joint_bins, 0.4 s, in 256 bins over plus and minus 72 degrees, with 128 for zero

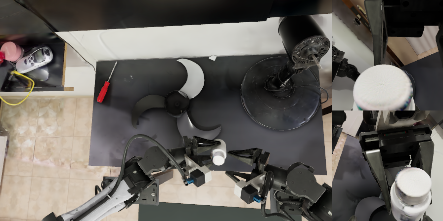R joints 52 39 30 -8 -21 -40, 128 -47 339, 27 93 -27, 83 -8 55, 60. L joints -50 60 29 20 28 41, 162 -8 333, 20 -97 -17, -81 -7 -58, 43. Camera 147 0 1081, 17 18 -97, 3 -98 -18

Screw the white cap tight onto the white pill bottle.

128 130 129 130 128 129 167 128 128 128 128 128 128 0
